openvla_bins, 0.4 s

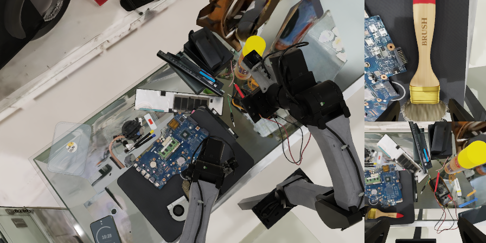R 190 -72 880, -28 -13 95, 79 -60 15, 92. L 55 190 1047, -1 26 96, 52 83 -22, 66. Camera 1133, 0 -26 -97

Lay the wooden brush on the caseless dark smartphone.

128 128 128 128 128 128 255 128 130 136 128 128 128 182
